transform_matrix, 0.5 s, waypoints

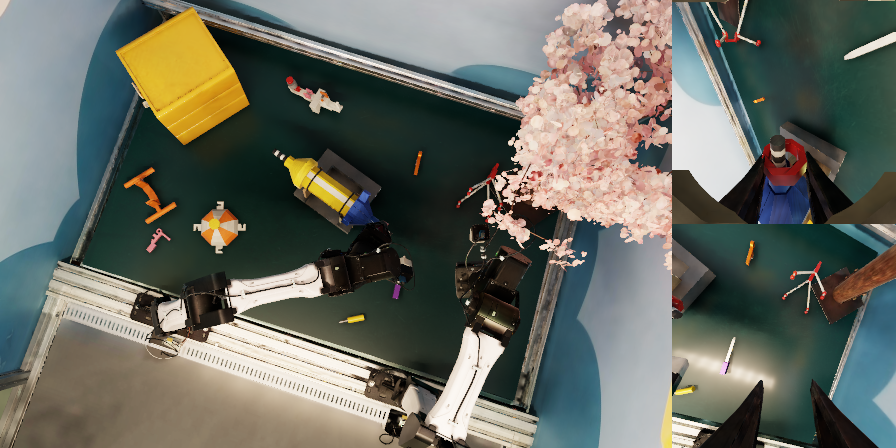R 327 -335 217, 42 4 -91, 35 -93 13, 48. L 348 -117 123, 68 -18 -71, -67 25 -70, 42. Camera 173 -67 1404, 12 4 -99, 30 -95 0
right matrix: 0.838 0.352 0.417 0.327 0.372 -0.928 0.036 -0.335 0.399 0.125 -0.908 0.217; gripper: 0.048
left matrix: -0.304 -0.670 0.677 0.348 -0.951 0.253 -0.176 -0.117 -0.053 -0.698 -0.714 0.123; gripper: 0.042

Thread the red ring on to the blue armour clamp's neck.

right matrix: 0.837 0.354 0.417 0.327 0.374 -0.927 0.035 -0.335 0.399 0.126 -0.908 0.217; gripper: 0.049
left matrix: -0.309 -0.661 0.684 0.350 -0.950 0.244 -0.193 -0.117 -0.040 -0.710 -0.703 0.127; gripper: 0.000
